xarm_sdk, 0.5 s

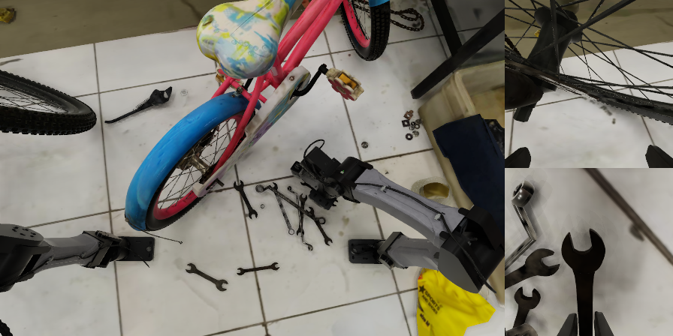R 169 -205 42, -2 -1 -100, 82 -57 -1, 15. L 274 667 302, 83 0 -55, 0 -100 0, 92. Camera 64 10 881, 21 -1 -98, 1 -100 1
right.set_servo_cartesian([169.5, -205.2, 41.5, -179.4, 1.4, 55.0])
right.set_gripper_position(138)
left.set_servo_cartesian([274.5, 666.8, 302.0, 179.9, -56.3, -0.1])
left.set_gripper_position(850)

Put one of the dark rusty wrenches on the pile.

right.set_servo_cartesian([173.9, -207.7, 17.7, -179.9, 0.6, 54.6])
right.set_gripper_position(101)
left.set_servo_cartesian([274.5, 666.7, 302.1, 179.9, -56.3, -0.1])
